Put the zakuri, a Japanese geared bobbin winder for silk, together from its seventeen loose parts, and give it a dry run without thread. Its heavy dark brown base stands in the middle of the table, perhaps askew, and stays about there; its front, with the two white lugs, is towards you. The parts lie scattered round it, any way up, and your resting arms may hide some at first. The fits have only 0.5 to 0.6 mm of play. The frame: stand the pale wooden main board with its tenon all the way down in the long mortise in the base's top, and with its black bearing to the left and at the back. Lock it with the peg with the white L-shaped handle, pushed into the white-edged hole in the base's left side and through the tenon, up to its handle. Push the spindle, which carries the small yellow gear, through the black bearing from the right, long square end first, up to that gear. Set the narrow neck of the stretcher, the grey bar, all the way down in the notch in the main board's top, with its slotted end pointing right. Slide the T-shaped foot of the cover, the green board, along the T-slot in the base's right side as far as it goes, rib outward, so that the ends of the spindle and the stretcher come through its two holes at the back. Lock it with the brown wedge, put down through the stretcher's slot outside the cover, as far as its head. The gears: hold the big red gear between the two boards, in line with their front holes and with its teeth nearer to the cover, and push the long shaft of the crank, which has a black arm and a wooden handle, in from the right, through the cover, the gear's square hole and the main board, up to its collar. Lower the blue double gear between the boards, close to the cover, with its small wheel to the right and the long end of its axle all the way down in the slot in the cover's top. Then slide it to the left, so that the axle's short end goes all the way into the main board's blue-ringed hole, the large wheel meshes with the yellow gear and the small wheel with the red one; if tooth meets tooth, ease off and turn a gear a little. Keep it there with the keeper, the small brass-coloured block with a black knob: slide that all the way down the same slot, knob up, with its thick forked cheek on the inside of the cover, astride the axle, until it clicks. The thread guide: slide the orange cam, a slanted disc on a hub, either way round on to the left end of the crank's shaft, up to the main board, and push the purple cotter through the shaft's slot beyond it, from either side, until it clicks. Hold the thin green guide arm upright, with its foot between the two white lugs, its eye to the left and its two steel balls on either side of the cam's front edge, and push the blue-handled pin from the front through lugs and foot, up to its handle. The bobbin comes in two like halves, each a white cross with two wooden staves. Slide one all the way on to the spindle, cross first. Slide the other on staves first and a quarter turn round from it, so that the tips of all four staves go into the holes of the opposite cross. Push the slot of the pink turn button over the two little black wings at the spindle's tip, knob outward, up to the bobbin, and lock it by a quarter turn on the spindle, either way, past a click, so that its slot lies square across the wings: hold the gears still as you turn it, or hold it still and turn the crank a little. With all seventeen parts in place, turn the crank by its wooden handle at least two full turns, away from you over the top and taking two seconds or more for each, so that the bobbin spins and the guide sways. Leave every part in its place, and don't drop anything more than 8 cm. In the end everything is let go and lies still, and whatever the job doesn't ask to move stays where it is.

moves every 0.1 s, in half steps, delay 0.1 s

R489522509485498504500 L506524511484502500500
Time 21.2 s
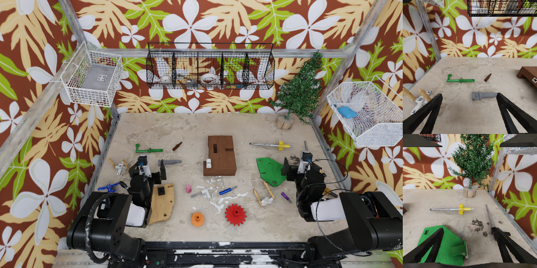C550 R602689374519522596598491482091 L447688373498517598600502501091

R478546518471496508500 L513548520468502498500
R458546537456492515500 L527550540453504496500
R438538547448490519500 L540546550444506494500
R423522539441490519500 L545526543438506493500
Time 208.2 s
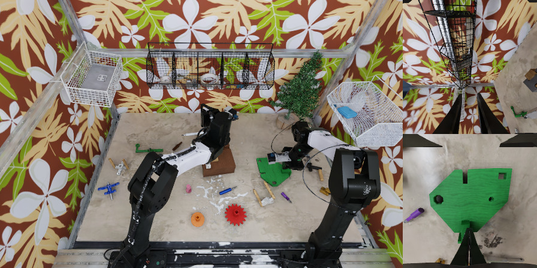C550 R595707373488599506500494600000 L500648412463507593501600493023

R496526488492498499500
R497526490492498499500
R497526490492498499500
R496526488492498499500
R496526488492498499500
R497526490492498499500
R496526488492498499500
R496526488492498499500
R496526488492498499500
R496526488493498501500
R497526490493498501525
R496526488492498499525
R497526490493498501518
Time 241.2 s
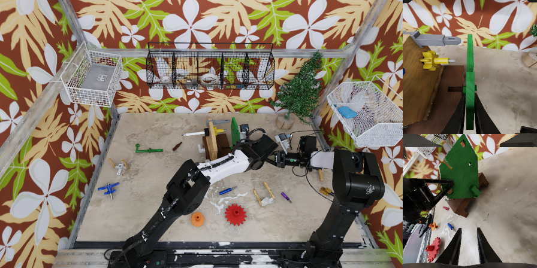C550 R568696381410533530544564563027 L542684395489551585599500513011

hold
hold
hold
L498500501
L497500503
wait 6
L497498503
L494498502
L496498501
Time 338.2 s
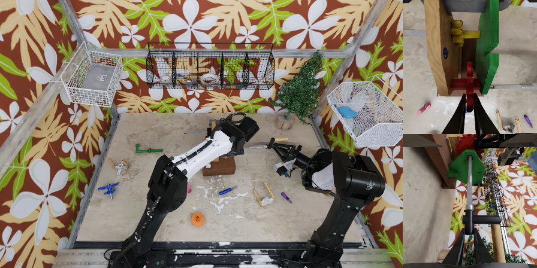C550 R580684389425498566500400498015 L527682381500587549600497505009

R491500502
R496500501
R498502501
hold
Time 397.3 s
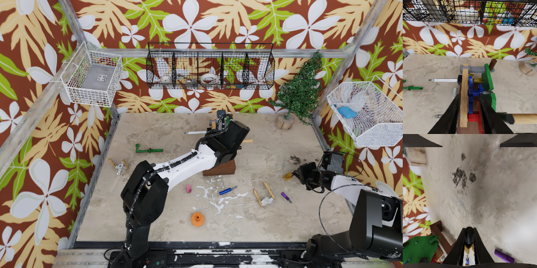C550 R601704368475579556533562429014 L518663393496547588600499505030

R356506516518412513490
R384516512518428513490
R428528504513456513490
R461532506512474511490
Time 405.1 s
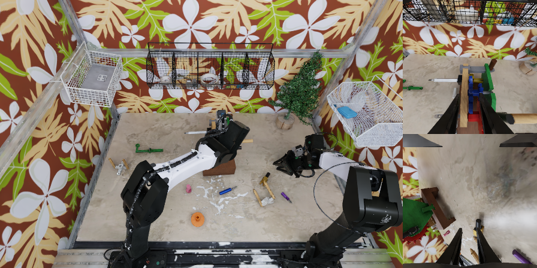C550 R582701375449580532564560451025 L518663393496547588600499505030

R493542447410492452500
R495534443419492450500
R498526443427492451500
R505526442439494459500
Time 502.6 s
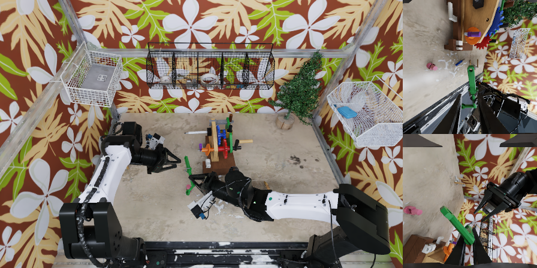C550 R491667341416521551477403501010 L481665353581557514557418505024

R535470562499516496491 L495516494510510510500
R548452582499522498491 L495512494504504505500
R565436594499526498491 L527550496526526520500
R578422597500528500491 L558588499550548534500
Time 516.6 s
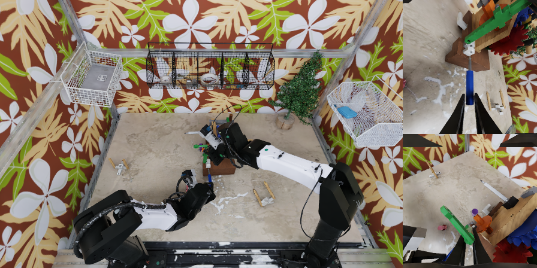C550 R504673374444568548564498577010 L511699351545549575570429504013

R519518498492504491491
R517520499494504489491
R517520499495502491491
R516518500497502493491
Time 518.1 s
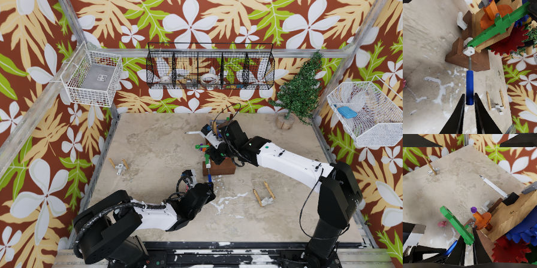C550 R506674374447571546564498577010 L511699351545549575570429504013

R510450487537502504491
R517444483542504502491
R519446485538506503491
R517452486531504503490
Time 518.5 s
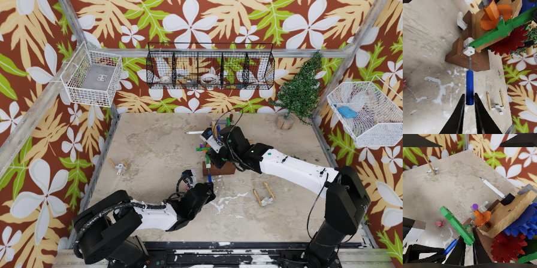C550 R507674371447567553564490576010 L511699351545549575570429504013

R512458493525502503490
R512466496520502502490
R510464497518502501490
R509464498517502499490
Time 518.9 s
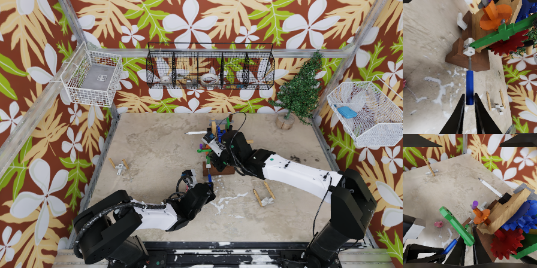C550 R508674370447563556565487575010 L511699351545549575570429504013

R509464498517502499490
R509464498517502499490
R509464498517502499490
R509464498517502499490
R509464498516502500490
R509464498516502500490
R512458498521500501490
R513450497527500501490
R515448496527500501490
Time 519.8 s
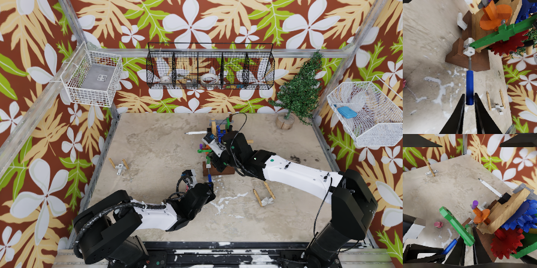C550 R508674370447562557565487575011 L511699351545549575570429504013

R516444495528500500490
R516444497527502501490
R514444499526502500490
R513444500523502500490
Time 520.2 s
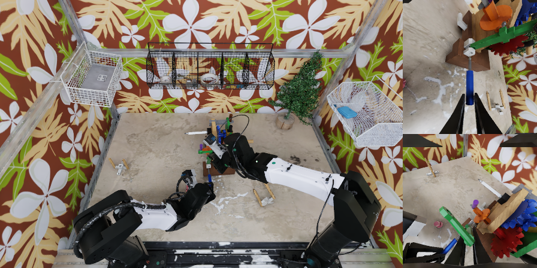C550 R509674369445560558564486575011 L511699351545549575570429504013

R513444500523502500490
R513444500523502500491
R513444500523502500491
R514444502523502500491
R513444500523502500491
R515442503523502500491
R518442506523502500491
R517442505523502500491
R517442505523502500491
R517442505523502500491
R517442505523502500491
R517442505523502500491
R517442505523502500491
R517442505523502500491
R517442505523502500491
R519440508523502500491
R522438511523502500491
R520440509523502500491
R520440509523502500491
R519440511523502500491
R519438511523502500491
R519440511523502500491
R519440511523502500491
R519440511523502500491
R519440511523502500491
R519442508522502498491
R518446506520502497491
R518450503519502495491
R518454503518502493491
R517456499518502493491
R517458496518502493491
R517460492518502493491
R517464489518502493491
R515464493515502493491
R514466499511502494491
R513466503509502495491
R511468507506502495491
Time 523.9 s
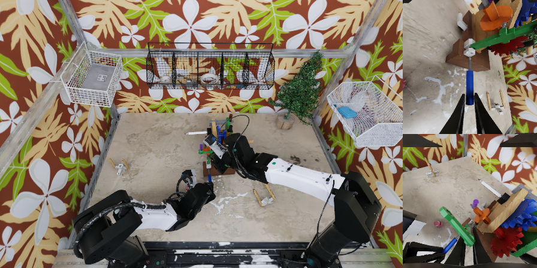C550 R509674369446561558564485575010 L511699351545549575570429504013

R509470508506502495491
R507472512505502496491
R504474515503502497490
R504476517502502499490
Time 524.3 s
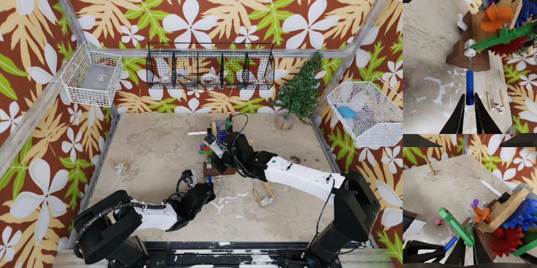C550 R509674369447563557564486576010 L511699351545549575570429504013

R503478520497502500490
R505478522494502499490
R503478523494502499490
R503480523494502499490
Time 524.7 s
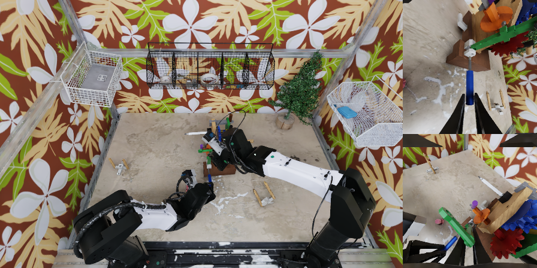C550 R509674370448567553563489577010 L511699351545549575570429504013

R505480522493502501491
R504480525494502502491
R503480520
R498478517
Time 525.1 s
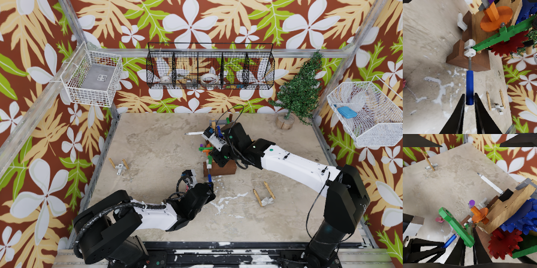C550 R510674372450572548564493577010 L511699351545549575570429504013

R493476513507502505491
R493476513508502507491
R493474513508502507491
R493474513508502507491
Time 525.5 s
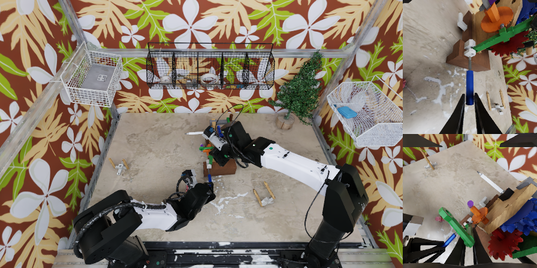C550 R510674372450573547564494577010 L511699351545549575570429504013

R493476513508502507491
R494476512508500507491
R496478511508500507491
R496478511507500505491
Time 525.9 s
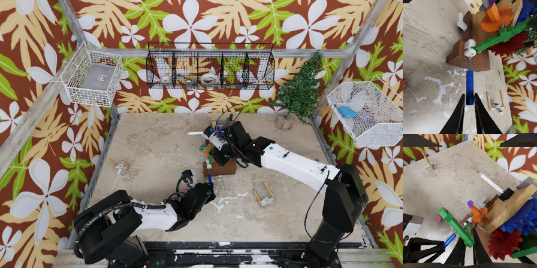C550 R510674372450573547564494577010 L511699351545549575570429504013

R496480511507500505491
R495480509507500505491
R495480509507500505491
R495482509507500505491
R495482509507500505491
R495482509507500505491
R495482509507500505491
R495482509507500505491
R495484509507502505491
R493484508507500505491
R493484508507502505491
R495484507507502505491
R495484507507500505491
R495484507507500505491
R498476504507500502491
R503466500508500501491
R506456498510500500491
R509448495512500498491
R509438495520500502491
R504442492524498504491
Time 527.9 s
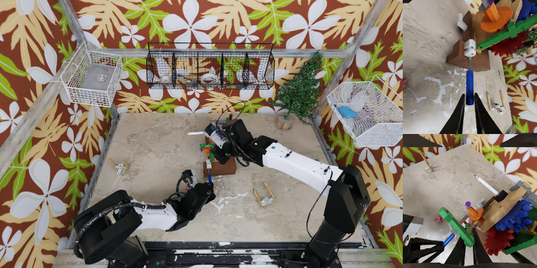C550 R511668375451570553566490575010 L511699351545549575570429504013

R495482453515490503491
R493502447520488502491
R493510449517488502491
R492516455510488500491
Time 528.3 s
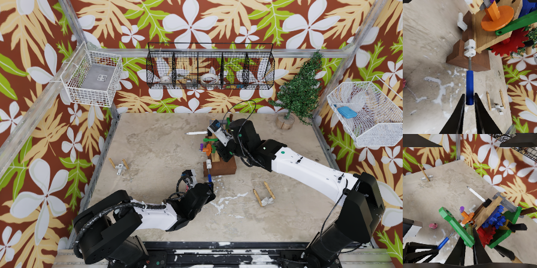C550 R514662374450559563567482572010 L511699351545549575570429504013

R490526465500488497491
R489540468495490494491
R488544469492490493491
R488550466488488492491
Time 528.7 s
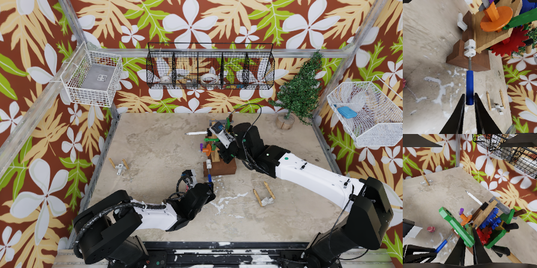C550 R514659374448552568568478569010 L511699351545549575570429504013

R488560456481486489491
R488564453478484489491
R488566450477484488491
R488568450477484488491
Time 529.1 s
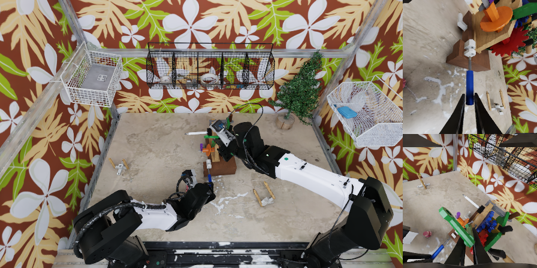C550 R514657375448549570570476568010 L511699351545549575570429504013

R490564452477484488491
R495554458478488489491
R497550464481490489491
R496548467481490489491
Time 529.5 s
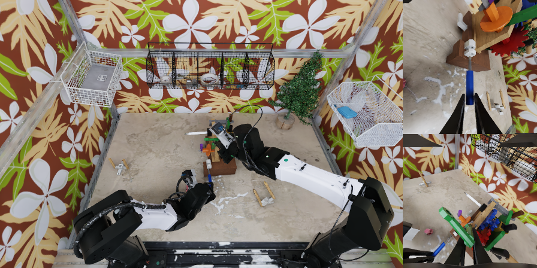C550 R514659373447550568568477569010 L511699351545549575570429504013

R500546474484494490491
R502538483485496491491
R499510498
R496492511
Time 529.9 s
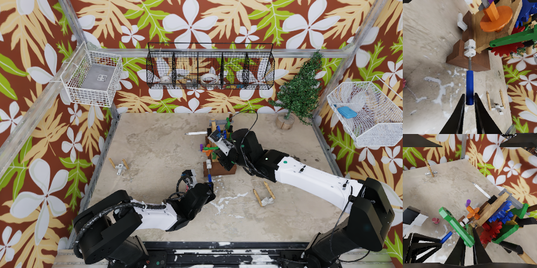C550 R514666368448560561563479575010 L511699351545549575570429504013

R496486514505504503491
R494482515507504505491
R496478514507504505491
R494476512507502505491
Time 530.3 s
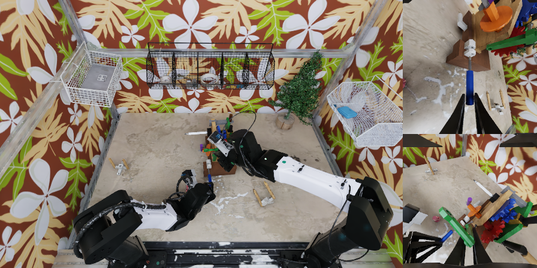C550 R514668368448561560563480575010 L511699351545549575570429504013

R496480511507502505491
R499486508505502503491
R501494504
hold
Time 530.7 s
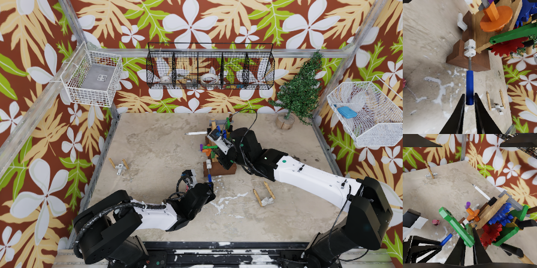C550 R513665369447558562564480574010 L511699351545549575570429504013

hold
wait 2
R499506498495500497491
R496512498491500495491
R490514498487500493491
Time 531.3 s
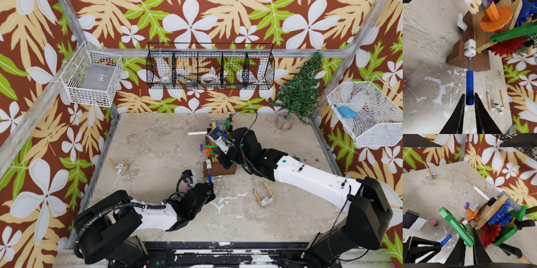C550 R513665370447558562564479574010 L511699351545549575570429504013

R489520496485500491491
R491524492487500493491
R494524489489500493491
R496524488492500493491
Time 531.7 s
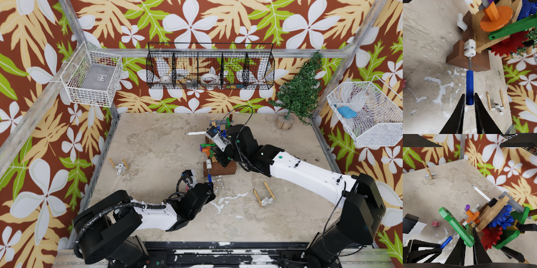C550 R511665371449561560565481574010 L511699351545549575570429504013

R495522491493498495491
R497522493
R497522493
R495522494
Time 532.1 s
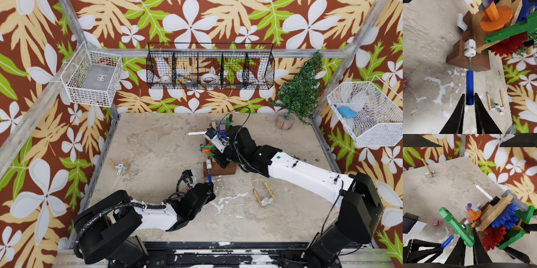C550 R511667370449562559564482574010 L511699351545549575570429504013

R495524494
R494526492
R494528492
R495526491
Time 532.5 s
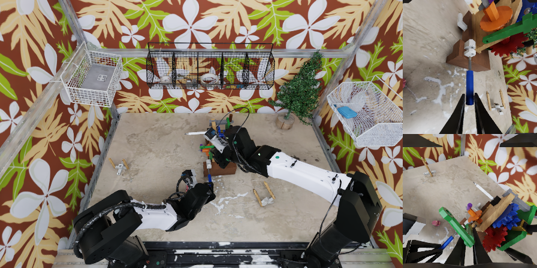C550 R510668371449563559564482574010 L511699351545549575570429504013

R498526491
R500526490
R500526490
R500526490
R500526490
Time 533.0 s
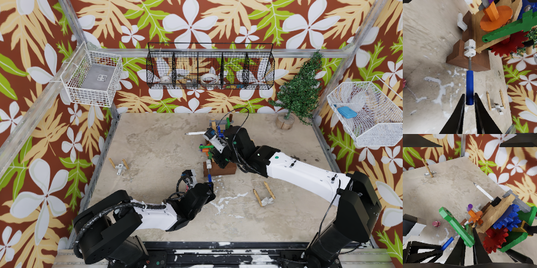C550 R510668371449562559564482574010 L511699351545549575570429504013

R501524492
R501516494
R500506497
hold
